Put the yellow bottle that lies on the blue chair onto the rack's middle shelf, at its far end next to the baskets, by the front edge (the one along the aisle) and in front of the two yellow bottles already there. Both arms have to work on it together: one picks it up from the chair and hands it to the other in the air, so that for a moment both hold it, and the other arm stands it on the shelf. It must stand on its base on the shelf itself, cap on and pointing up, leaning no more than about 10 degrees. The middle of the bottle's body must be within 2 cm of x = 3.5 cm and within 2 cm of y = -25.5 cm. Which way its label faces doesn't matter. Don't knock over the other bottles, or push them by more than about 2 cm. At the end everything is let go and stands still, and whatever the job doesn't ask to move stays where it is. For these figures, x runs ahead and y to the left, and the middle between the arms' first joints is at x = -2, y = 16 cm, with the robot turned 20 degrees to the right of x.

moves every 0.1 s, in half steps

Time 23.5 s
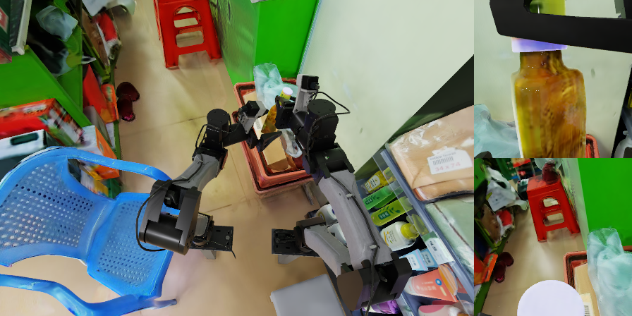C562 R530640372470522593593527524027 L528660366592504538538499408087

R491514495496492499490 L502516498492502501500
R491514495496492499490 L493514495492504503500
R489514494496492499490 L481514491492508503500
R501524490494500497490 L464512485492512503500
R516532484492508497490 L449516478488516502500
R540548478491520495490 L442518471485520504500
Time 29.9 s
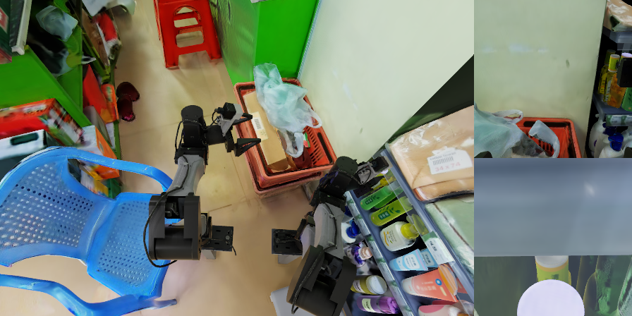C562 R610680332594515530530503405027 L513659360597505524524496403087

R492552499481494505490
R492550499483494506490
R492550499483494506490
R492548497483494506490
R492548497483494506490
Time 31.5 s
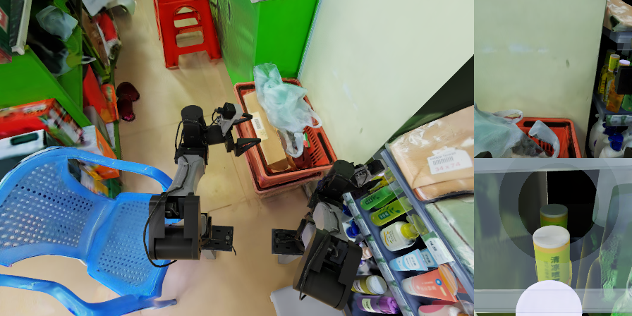C562 R610685332595514530529504404044 L513659360597505524524496403087

R500508500496500501527
R498514500492498503500
R498520500489498504500
R498522500489498506500
R498524500487498506500
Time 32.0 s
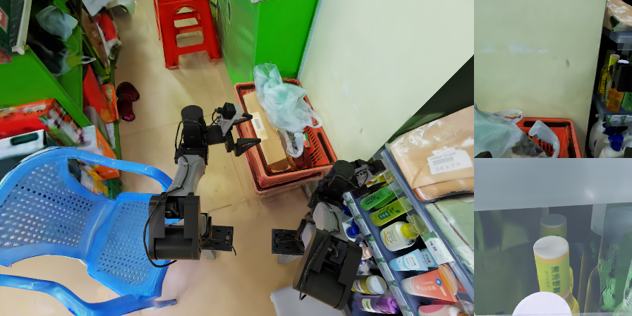C562 R611683332595511530529507405058 L513659360597505524524496403087

R490522499487496508500
R482520497485496508500
R469520493480494513500
R457528492473492516500
R448534484467492521500
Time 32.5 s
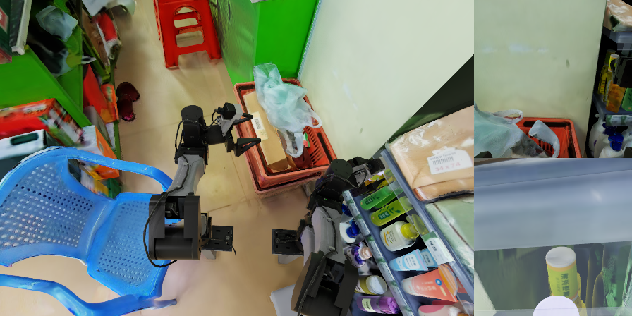C562 R606677333594510534532512406058 L513659360597505524524496403087

R441544477460492524500
R435548474456490526500
R432548470454488524500
R437546464455490520500
R442542457455490516500
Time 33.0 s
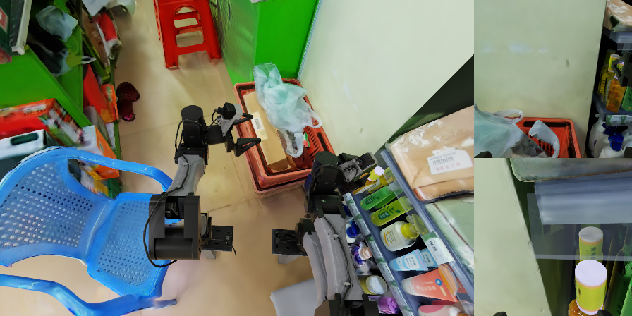C562 R592673334587521545544513411058 L513659360597505524524496403087

R458538453460496510500
R473534452463500505500
R493540454464504499500
R502542460464504497500
R508538463467506493500
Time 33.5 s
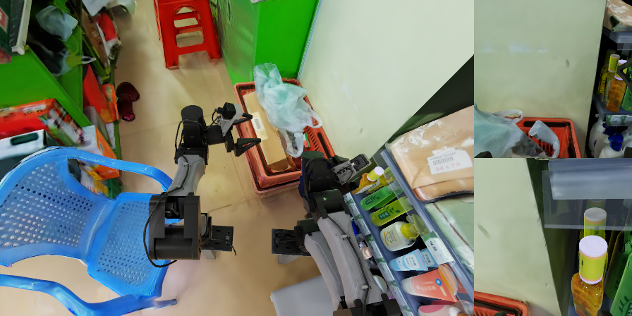C562 R587674332584528547546512412058 L513659360597505524524496403087

R507532469469504493500
R506528473471502494500
R504526474471500494500
R504526476471500494500
R504526476471500494500
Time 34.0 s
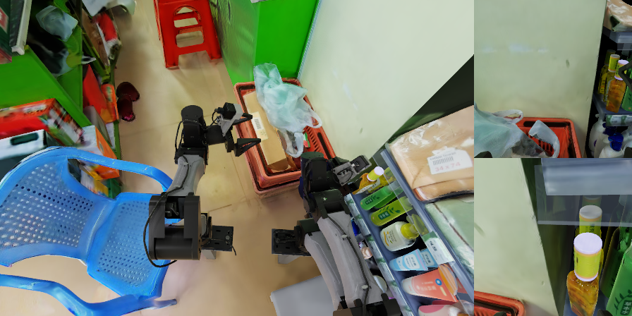C562 R587674331584529546545511411058 L513659360597505524524496403087

R504526476473500494500
R504524476473500494500
R504524476473500494500
R504524476473500494500
R504524476473500494500
R504524476473500494500
R503522478475500494500
R503520482477500495500
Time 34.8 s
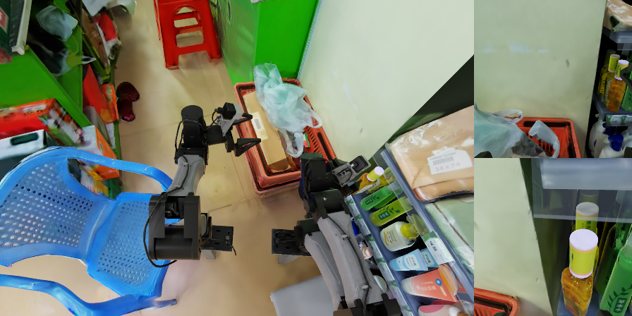C562 R587675330584530545545507411058 L513659360597505524524496403087

R504516484481502495500
R504514486482502495500
R502512486484500496500
R502512486486500496500
R502512486486500496500
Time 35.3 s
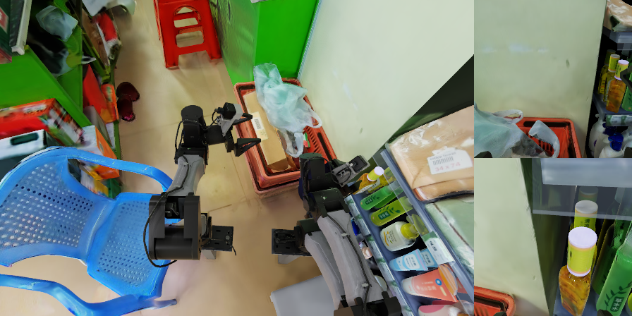C562 R587676330584531544545504411058 L513659360597505524524496403087

R504510486486500496500
R504512486486502496500
R504512486486502496500
R504512486486500496500
R504512488486500496500
R504512488486500496500
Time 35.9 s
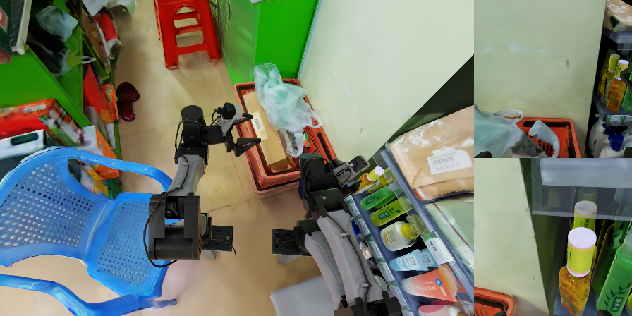C562 R587676330584530544545505411058 L513659360597505524524496403087

R504512488486500496500
R502512488486500496500
R502512488486500496500
R504512488486500496500
R504512486486500498500
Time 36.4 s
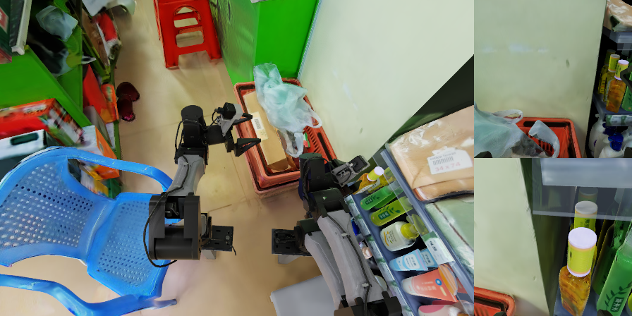C562 R587676330584530544545505411058 L513659360597505524524496403087

R504512486486500498500
R504512486486500498500
R504512488486500498500
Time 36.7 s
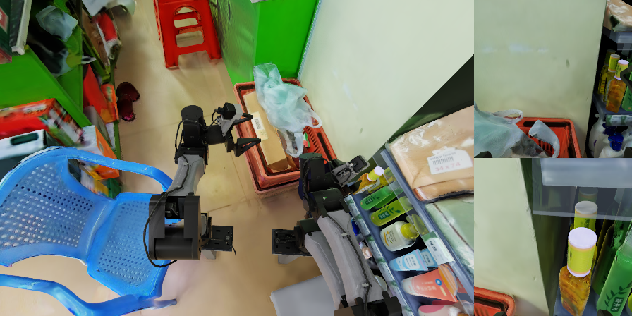C562 R587676330584530544545505411058 L513659360597505524524496403087

done
